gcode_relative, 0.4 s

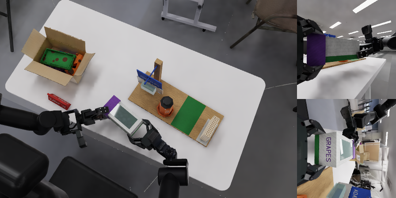R 394 -126 80, 17 95 -27, 98 -17 0, 81. L 397 3 104, 70 -72 0, 1 1 -100, 81. Camera 188 -314 1340, 27 15 -95, 49 -87 0

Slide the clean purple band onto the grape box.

T1 G91 G1 X0.0 Y0.0 Z0.0 A0.0 B0.0 C0.0 S40.8
T2 G91 G1 X-2.3 Y-10.3 Z0.4 A0.0 B0.0 C0.0 S76.2
